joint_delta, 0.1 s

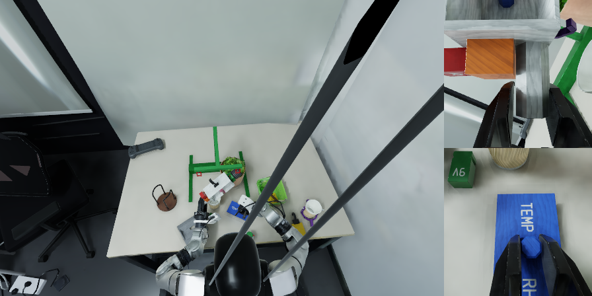R joints -44 -43 33 -4 32 52 31, 322 -62 38, 36 59 -72, 86 -52 0, 16. L joints -22 41 -46 -17 27 37 35, 350 113 132, 97 -10 21, 16 -35 -92, 24. Camera -59 41 1023, 62 -3 -78, -6 -100 -1

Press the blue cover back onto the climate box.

R511439453398535543493484 L500500500500500500500476
